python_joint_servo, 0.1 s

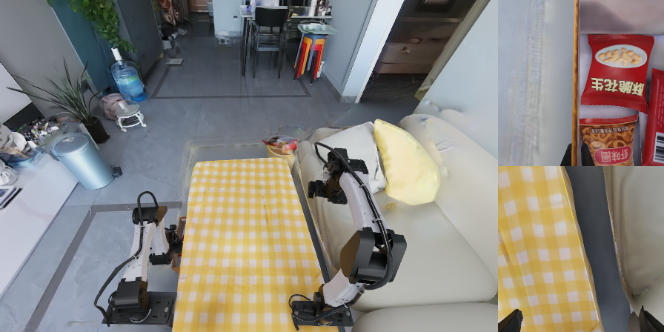R joints -5 95 93 -75 -1 4, 343 -336 615, 24 0 -97, -14 -99 -3, 91. L joints 6 173 52 69 2 1, 354 347 132, 61 4 -79, 8 -100 1, 4. Camera -119 -42 1275, 69 -1 -72, 1 -100 2
right.servo_j([-0.094, 1.653, 1.625, -1.311, -0.014, 0.061])
right.gripper.move(0.091)
left.servo_j([0.110, 3.024, 0.902, 1.201, 0.033, 0.017])
left.gripper.move(0.004)

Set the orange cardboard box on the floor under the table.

right.gripper.move(0.092)
left.servo_j([0.024, 3.099, 0.923, 1.201, -0.054, -0.077])
left.gripper.move(0.000)
